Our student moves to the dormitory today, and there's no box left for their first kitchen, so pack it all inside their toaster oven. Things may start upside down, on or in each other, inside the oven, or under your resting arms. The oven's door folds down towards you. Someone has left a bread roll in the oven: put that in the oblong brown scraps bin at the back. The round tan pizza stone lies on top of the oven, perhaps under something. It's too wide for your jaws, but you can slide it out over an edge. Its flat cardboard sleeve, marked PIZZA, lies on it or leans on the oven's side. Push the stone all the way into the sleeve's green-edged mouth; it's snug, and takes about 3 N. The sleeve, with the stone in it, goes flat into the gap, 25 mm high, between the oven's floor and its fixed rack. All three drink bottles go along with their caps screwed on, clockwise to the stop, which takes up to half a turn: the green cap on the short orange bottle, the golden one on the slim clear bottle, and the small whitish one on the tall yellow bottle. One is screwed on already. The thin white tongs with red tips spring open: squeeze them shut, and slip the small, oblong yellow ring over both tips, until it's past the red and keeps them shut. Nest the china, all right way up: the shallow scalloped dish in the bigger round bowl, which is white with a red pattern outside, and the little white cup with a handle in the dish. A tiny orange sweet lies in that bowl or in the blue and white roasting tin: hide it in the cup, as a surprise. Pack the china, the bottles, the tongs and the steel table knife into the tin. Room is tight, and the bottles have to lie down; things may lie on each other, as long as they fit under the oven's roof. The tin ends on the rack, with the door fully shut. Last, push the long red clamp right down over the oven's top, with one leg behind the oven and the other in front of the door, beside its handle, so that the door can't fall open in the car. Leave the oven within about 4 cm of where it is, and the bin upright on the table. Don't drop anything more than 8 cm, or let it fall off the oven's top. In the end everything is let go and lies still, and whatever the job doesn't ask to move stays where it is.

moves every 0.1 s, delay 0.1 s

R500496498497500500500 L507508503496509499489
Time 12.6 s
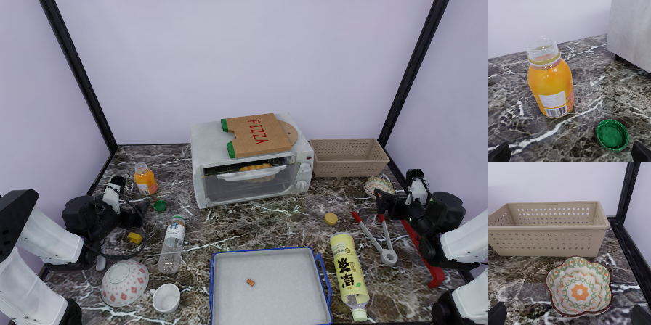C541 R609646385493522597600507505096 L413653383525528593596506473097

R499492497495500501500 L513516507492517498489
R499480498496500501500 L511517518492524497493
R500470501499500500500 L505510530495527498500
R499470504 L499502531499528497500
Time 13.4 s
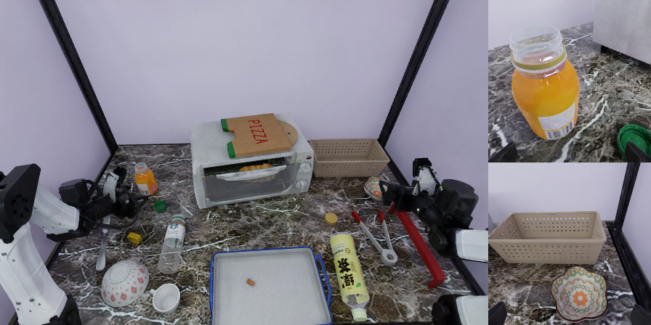C541 R609636384493526596600507505096 L409660397556533576581497442086

R463479509496480489500 L481490515508520496500
R447472512496472483460 L488491508507515497500
R439467514496467479460 L497493502505511497500
R435464512497463476460 L505495497503509498500
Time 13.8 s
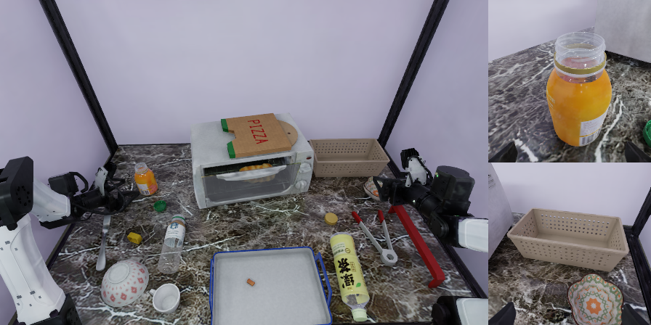C541 R597629387477532592597496525057 L403658401565527571574499433086

R434465509497461474475 L506496497502507498500
R436475503495461473481 L504496499501505498500
R437482498493461472493 L503496500501504498500
R440487491493461472500 L502497500501503499500
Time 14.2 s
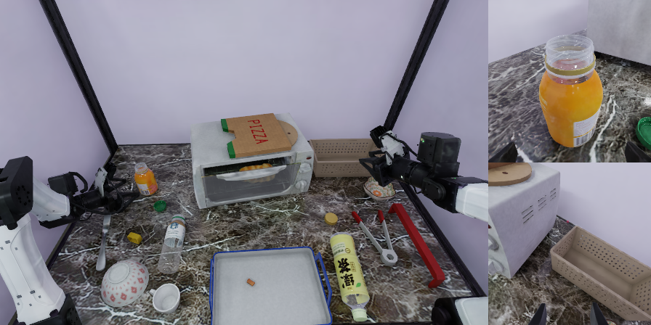C541 R578617391455541580578474557033 L404658401568526569571498430086

R443489485494461472500 L500497500
R447493478494460472500 L500499500
R450496473494460472500
R452497470495460472500
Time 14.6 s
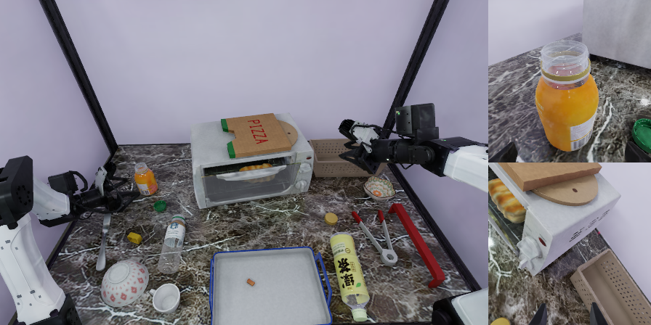C541 R562613389444557560544460580033 L405657401570525567570499428086

R454497468495460473500
R453493473499462476500
R455490479503465478500
R463500485503474484500
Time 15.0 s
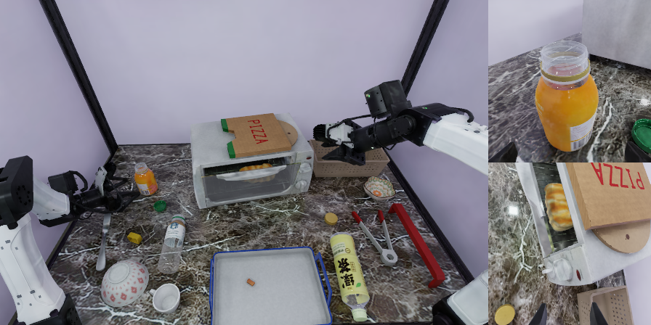C541 R547609384440570539503453588033 L405657401570525567570499428086

R471509488501481488500
R485512491499489492500
R493506495499494495500
R496497497501497498500
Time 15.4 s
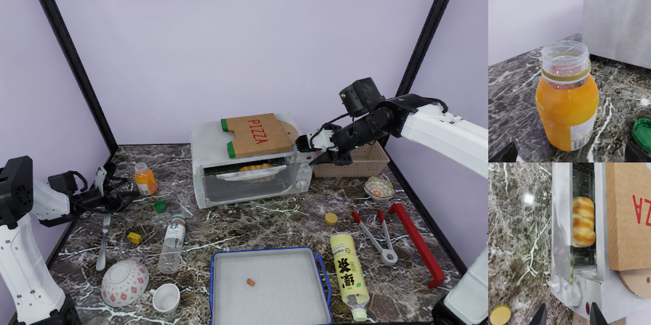C541 R541614381443577530485455588033 L405657401570525567570499428086

R496491498
R495491498
R495491497
R495492498
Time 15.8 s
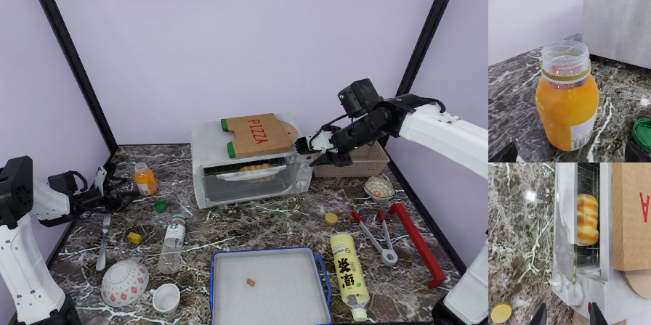C541 R541613381443577530484454587033 L405657401570525567570499428086

R497495498
R499498498
hold
hold
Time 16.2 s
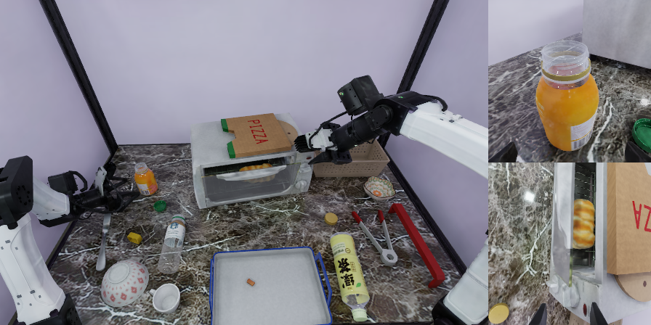C541 R540612381443576530483453587033 L405657401570525567570499428086

hold
R494506505 L504502508
R489512510501500501500 L509504516501498501500
R483520513 L517505522
R480526517 L524504524500499500500
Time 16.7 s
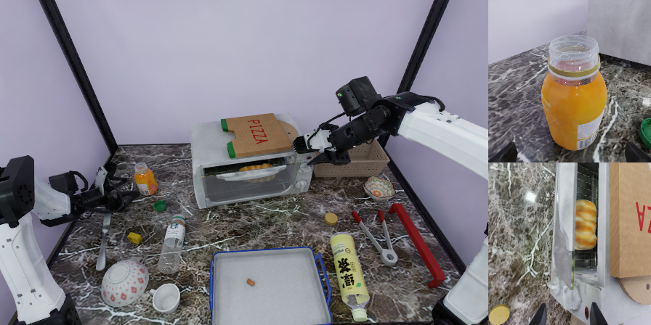C541 R538613381443576529482453586033 L404660403568526569571499430086

R481529517500502501500 L527501523
R483532516 L523499521
R486529513498503500500 L517498517
R488526511498503500500 L514498513501500499500
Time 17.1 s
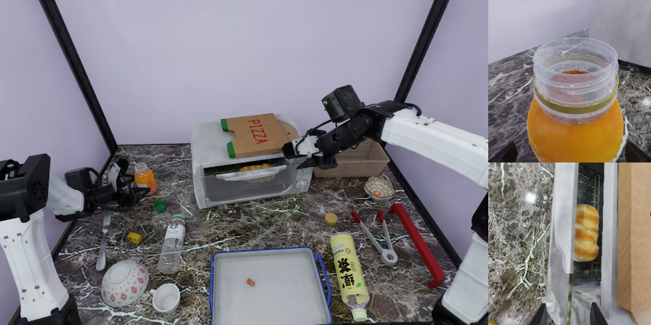C541 R533621384442577528481453586033 L411661409568526568571498430086

R492518508498503500500 L511497509
R496513507499503501500 L509496506
R499508502503504502500 L507495503
R500505497506504503500 L507495503
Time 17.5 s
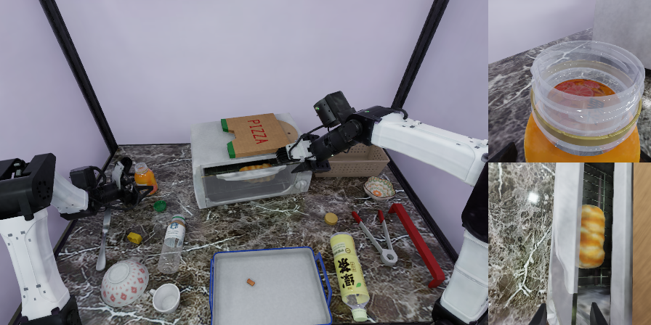C541 R531624385442577528480454587033 L412662411568526569572497430086

R502511486507504503500 L507496502501501500460
R502505479509504504500 L507495502501501500460
R503504476510504505500 L507496502501501500460
R503506478510504506500 L504496502501501500460
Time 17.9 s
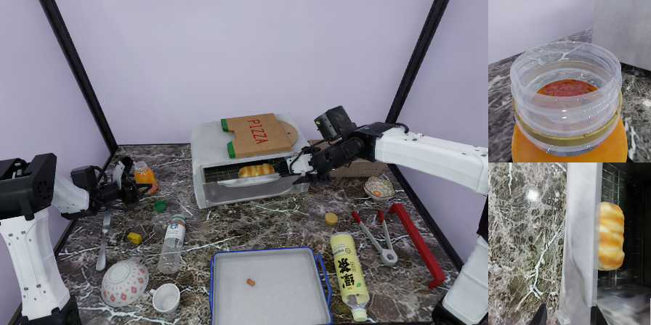C541 R532630377443577530480452585033 L413662411568526568571497430061

R502512482510504506500 L501496502501500500460
R502516484509504506500 L500497501501500500460
R501520488509504506500 L500498500
R500522490509503506500
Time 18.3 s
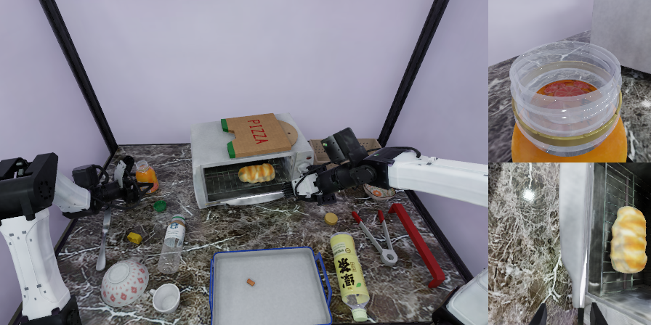C541 R533638368442574533480448583033 L414661412569526568571498430061

R501525495508504505514
R500526499508504505513
R501525501507504505523
R502526501505504505515
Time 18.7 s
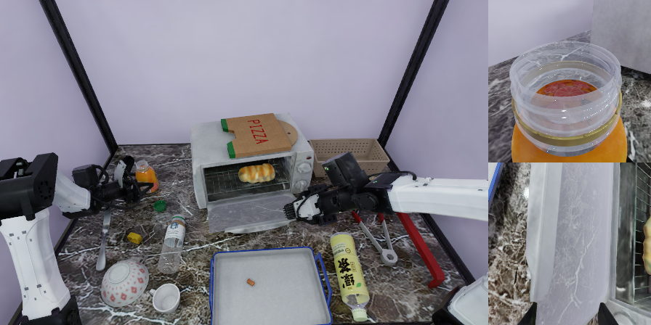C541 R535649363442574534480446582050 L414661412569526568571498430061

R502525502504504504521
R501525502503504503512
R502522501502503502508
R503518500501503502500
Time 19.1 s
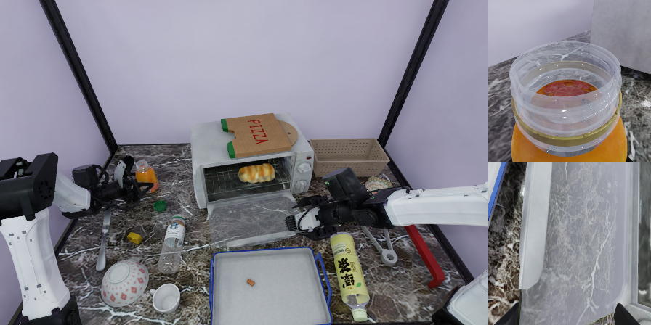C541 R536658361442573535480446582071 L414661412569526568571498430060

R502510502502503503500
R502507502501503502500
R502505502501503502500
R502505502500503502500
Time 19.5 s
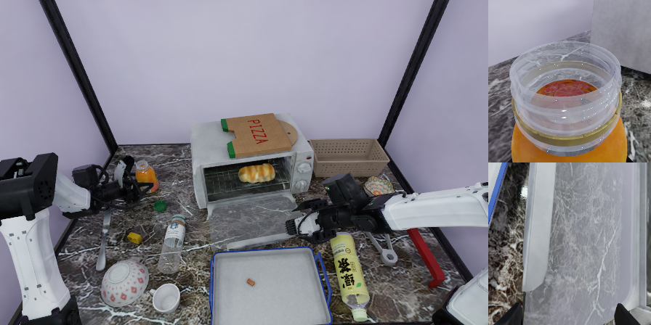C541 R536659362441572536481444581071 L414661412569526568571498430060

R508502496499503501500
R513498490497503500500
R517493488497503500500
R517485489498503500500
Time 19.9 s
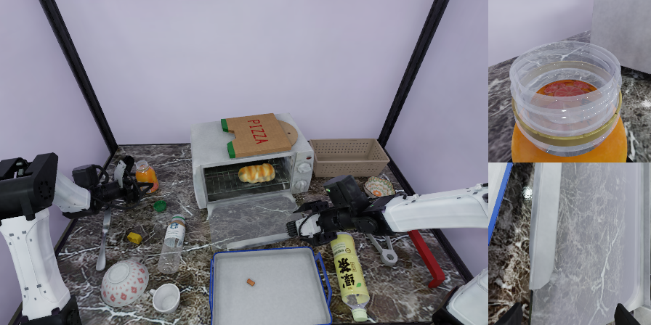C541 R537659360441573536481445581071 L414661412569526568571498430060

R517486490
R515495491497502499500
R515500492496502499500
R513501493497502499500
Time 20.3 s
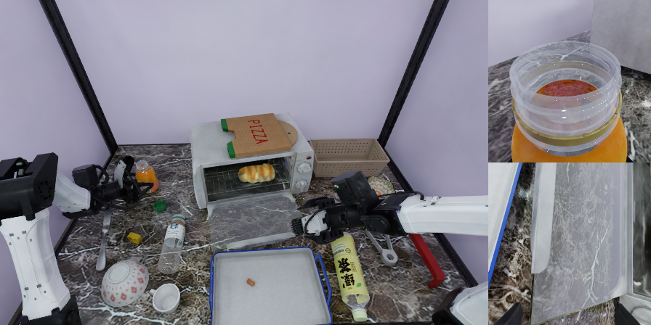C541 R539653359441571537482443580071 L414661412569526568571498430060

R512498493
R511495494
R511494495499501501500
R511495496
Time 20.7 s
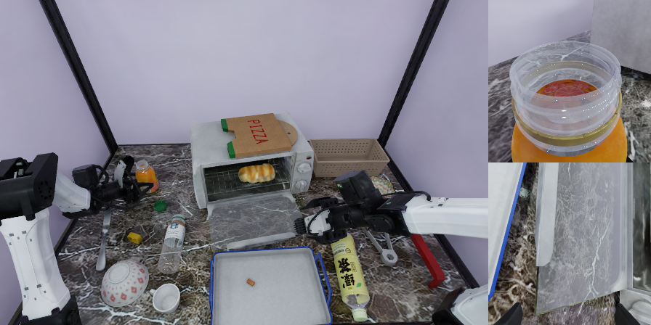C541 R540651358441571538483443581071 L414661412569526568571498430060

R510498496
R508501496
R506503496
R506503496
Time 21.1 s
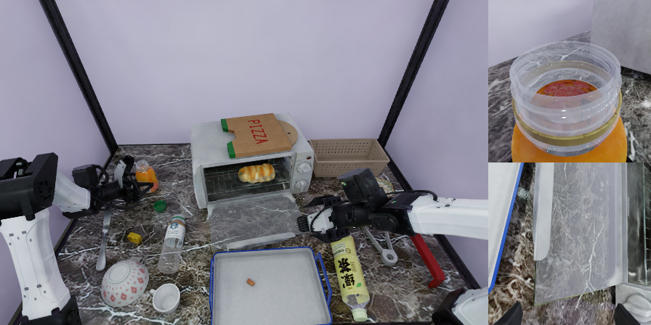C541 R541650358441571538484443581071 L414661412569526568571498430060

R506503496
R506503496
R505502497
R503501498
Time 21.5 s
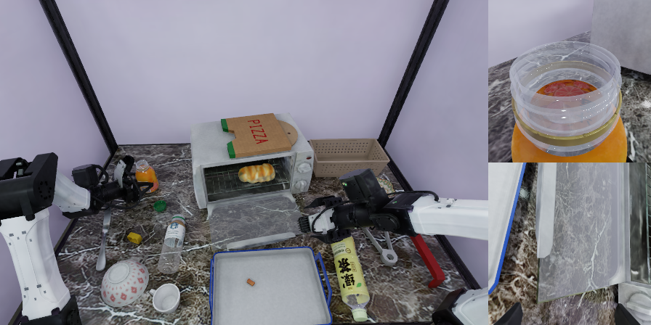C541 R543651357441572537484444582071 L414661412569526568571498430060

hold
hold
hold
hold
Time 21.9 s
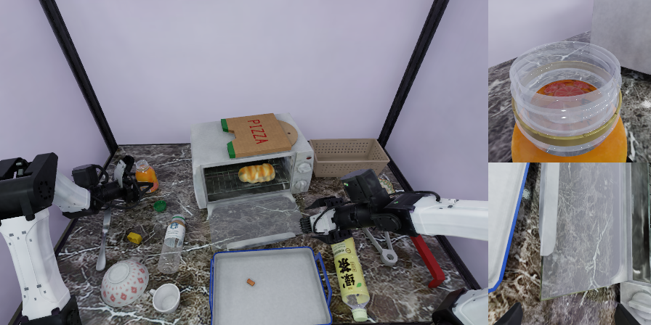C541 R543651357441572537484445582071 L414661412569526568571498430060

hold
R506495493498500498500 L500493498498500500490
R511489487496500497500 L500485497496500499490
R515474489498501497500 L499472497497499500490
R515462495501502498500 L498464499497498500490
R508456508506504498500 L496470500496496503490
